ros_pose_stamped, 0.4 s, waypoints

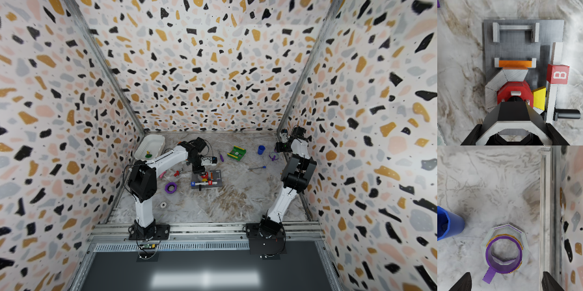R 474 -494 121, 51 1 -86, 3 -100 0, 65. L 320 39 108, 4 -26 -96, -99 -11 -1, 58. Camera -138 -48 898, 64 -2 -77, -1 -100 1
right_pose: {position: {x: 0.4740, y: -0.4936, z: 0.1208}, orientation: {x: -0.965, y: -0.015, z: -0.263, w: 0.002}}
right_gripper: {position: 0.0651}
left_pose: {position: {x: 0.3197, y: 0.0387, z: 0.1082}, orientation: {x: 0.737, y: -0.663, z: 0.104, w: 0.085}}
left_gripper: {position: 0.0577}

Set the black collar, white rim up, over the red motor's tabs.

right_pose: {position: {x: 0.4697, y: -0.4910, z: 0.1140}, orientation: {x: -0.966, y: -0.016, z: -0.258, w: 0.010}}
left_pose: {position: {x: 0.3189, y: 0.0394, z: 0.1062}, orientation: {x: 0.735, y: -0.666, z: 0.100, w: 0.083}}
left_gripper: {position: 0.0166}
